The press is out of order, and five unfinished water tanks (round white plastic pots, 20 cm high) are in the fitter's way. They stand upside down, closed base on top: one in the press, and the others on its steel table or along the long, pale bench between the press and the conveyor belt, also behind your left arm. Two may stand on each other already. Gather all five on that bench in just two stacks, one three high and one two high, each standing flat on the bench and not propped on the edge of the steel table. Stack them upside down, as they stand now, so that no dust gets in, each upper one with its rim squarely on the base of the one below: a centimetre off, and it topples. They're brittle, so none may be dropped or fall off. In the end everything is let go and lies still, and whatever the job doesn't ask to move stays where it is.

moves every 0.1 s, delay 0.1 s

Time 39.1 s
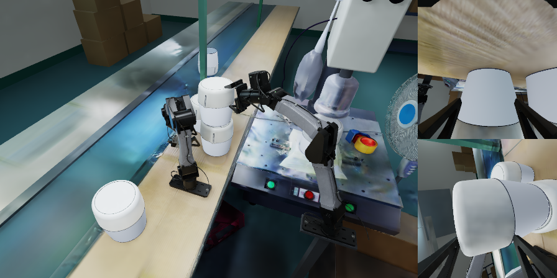C541 R521637488437540566526592470091 L483708490565575514479500598093

hold
R499497502501500502500
R499494503503500504500
R499495503504500504500
R498496502504500504500
R497498503504500504500
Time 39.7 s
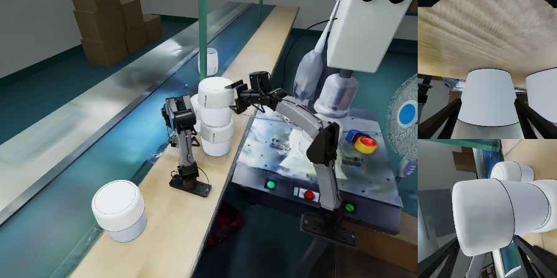C541 R522637487436539567525592470091 L483708490565575514479500598093

R497499504503500503500
R497499504502500503500
R497499504502500503500
R497499504502500503500
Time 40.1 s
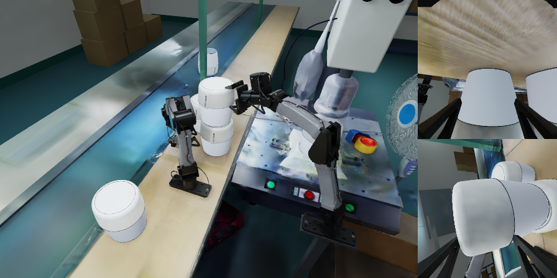C541 R522637487436538567525593471091 L483708490565575514479500598093

R497499504
R497499504
R497499504
R497499503
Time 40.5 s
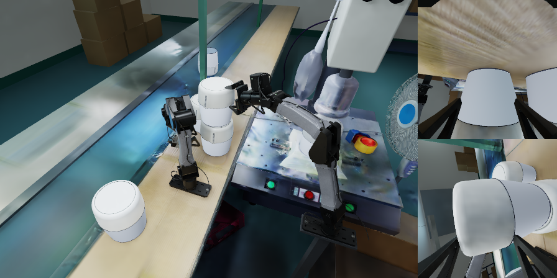C541 R522637487436537567524593472091 L483708490565575514479500598093

R498499503
R498499502
R498499502
R498499502
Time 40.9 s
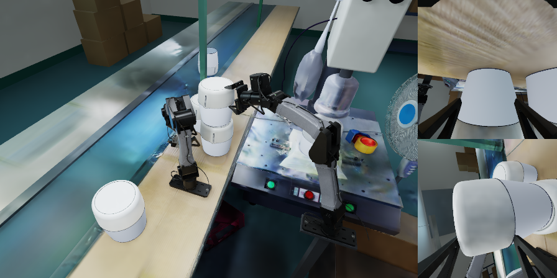C541 R521637487436536568523593472091 L483708490565575514479500598093

R499499502
R499499502
R499499501
R499500501
hold
